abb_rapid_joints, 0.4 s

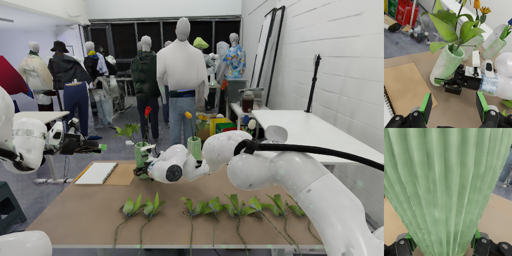R joints 32 63 18 -54 -133 169 121, 676 242 44, 75 56 -35, 60 -80 0, 73. L joints 19 -11 -1 -138 -82 116 93, 553 379 210, 53 -76 -37, -59 -65 49, 69. Camera -304 -32 606, 94 1 -33, 1 -100 -1
T_ROB_R: MoveAbsJ [31.5,63.4,18.1,-54.2,-132.9,169.0,120.9], vmax, fine, tool0;
T_ROB_R: g_MoveTo 72.8;
T_ROB_L: MoveAbsJ [19.4,-11.0,-1.0,-138.4,-82.2,115.8,92.6], vmax, fine, tool0;
T_ROB_L: g_MoveTo 68.6;

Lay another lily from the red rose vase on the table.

T_ROB_R: g_MoveTo 32.5;
T_ROB_L: MoveAbsJ [21.7,1.7,3.3,-130.2,-90.9,99.7,110.6], vmax, fine, tool0;
T_ROB_L: g_MoveTo 69.2;
